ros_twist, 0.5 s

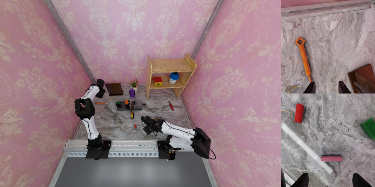R 135 -122 67, 23 24 -94, 71 -71 -1, 65. L 471 400 117, 26 37 -89, 96 -21 19, 35. Camera -111 -54 898, 62 0 -79, 0 -100 0

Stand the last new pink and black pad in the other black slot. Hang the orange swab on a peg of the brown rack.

right_twist: {linear: {x: 0.002, y: 0.001, z: 0.001}, angular: {x: 0.00, y: -0.01, z: 0.00}}
right_gripper: {position: 0.065}
left_twist: {linear: {x: -0.008, y: 0.025, z: -0.038}, angular: {x: -0.15, y: 0.14, z: 0.23}}
left_gripper: {position: 0.036}
